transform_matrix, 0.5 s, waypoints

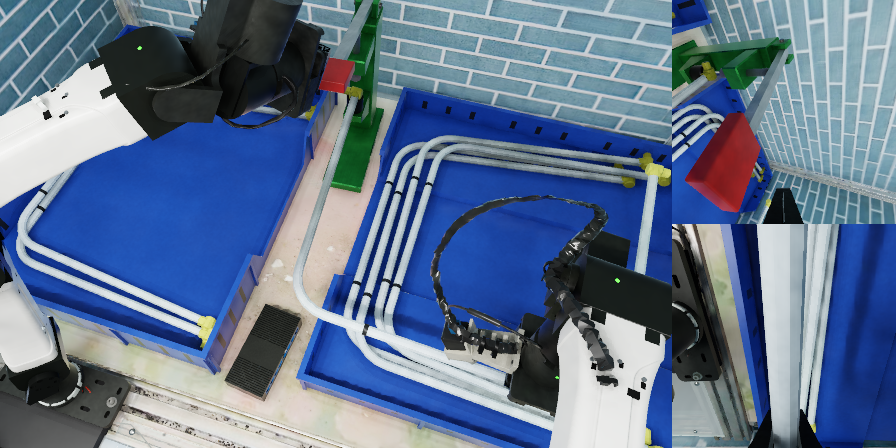R 152 -324 162, -4 0 -100, 100 -6 -4, 13. L 411 10 383, 88 -20 -43, 40 -18 90, 0. Camera -63 -160 800, 50 17 -85, 29 -96 -1
right matrix: 0.058 0.997 -0.044 0.152 0.998 -0.058 0.004 -0.324 0.001 -0.044 -0.999 0.162; gripper: 0.013
left matrix: 0.255 0.396 0.882 0.411 0.964 -0.179 -0.198 0.010 0.080 0.900 -0.428 0.383; gripper: 0.000

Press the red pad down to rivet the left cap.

right matrix: 0.056 0.998 -0.034 0.152 0.998 -0.056 -0.007 -0.325 -0.009 -0.033 -0.999 0.158; gripper: 0.000
left matrix: 0.257 0.397 0.881 0.411 0.963 -0.179 -0.200 0.010 0.078 0.900 -0.428 0.383
